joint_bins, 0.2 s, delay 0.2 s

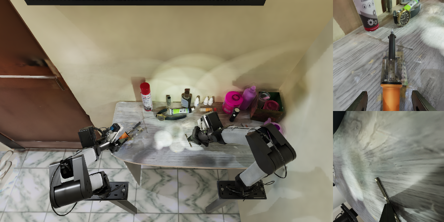R joints 28 91 33 -1 -28 53, 247 -92 14, 19 62 -76, -22 -73 -65, 0. L joints 16 70 12 9 50 47, 256 251 48, 61 -61 -50, -74 -67 -8, 60. Camera -172 17 949, 53 1 -84, -1 -100 -1

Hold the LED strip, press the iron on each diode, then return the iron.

128 128 128 128 128 128 0 128 135 130 127 128 128 122
